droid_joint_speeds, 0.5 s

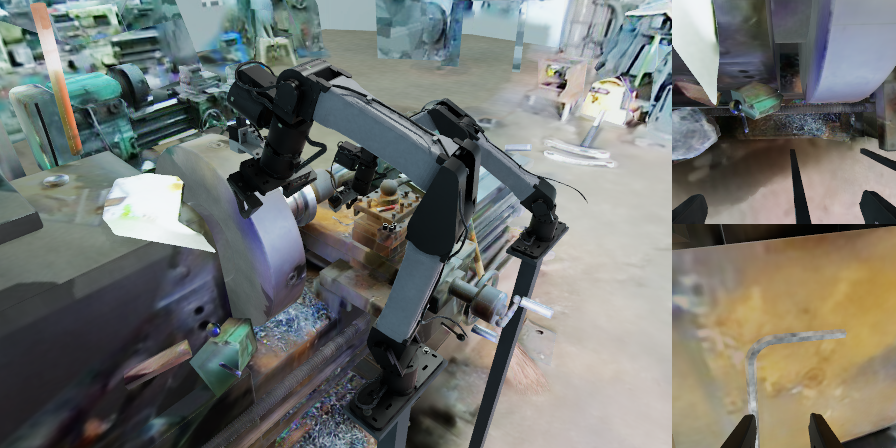R joints 16 149 115 -39 4 -69, 533 -173 1014, 28 1 -96, 95 -11 28, 33. L joints 12 77 99 -85 6 12, 275 356 1385, 44 0 -90, -1 -100 -1, 92. Camera -275 763 1787, 57 -60 -56, -73 -68 0

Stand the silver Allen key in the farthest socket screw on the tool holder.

[0.00, 0.01, -0.01, 0.01, 0.00, 0.01, 0.63, 0.00, 0.00, 0.00, 0.00, 0.00, 0.00, 0.00]
